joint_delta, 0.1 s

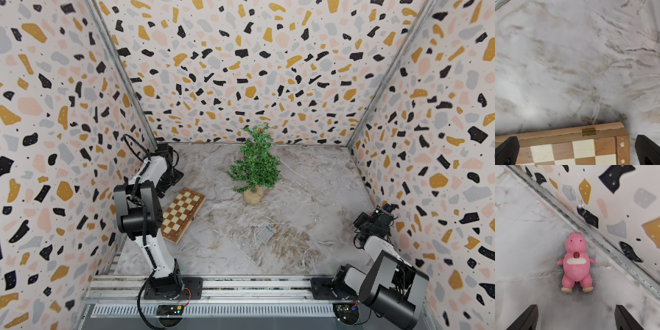R joints -34 65 18 7 8 8, 235 -491 58, 54 -54 -65, -71 -71 0, 66. L joints 8 110 85 -56 -12 -50, 383 397 80, 13 20 -97, 87 -50 1, 92. Camera -130 67 873, 64 -3 -77, 0 -100 4

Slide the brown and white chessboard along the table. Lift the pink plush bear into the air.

R497498504509496493499 L516527528452534465500
